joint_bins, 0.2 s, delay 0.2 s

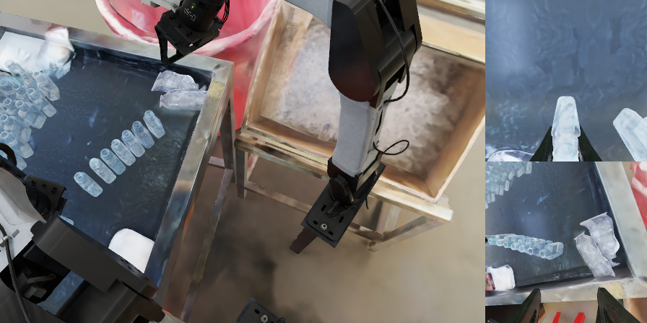R joints -8 103 91 -61 -25 -2, 402 -176 177, 32 38 -87, 2 -92 -40, 57. L joints -1 120 93 -57 -3 -21, 423 194 60, 11 5 -99, 35 -94 -1, 21. Camera 44 108 732, 22 -30 -93, -81 -59 0

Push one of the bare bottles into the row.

128 128 128 128 128 128 161 124 128 129 128 131 150 0
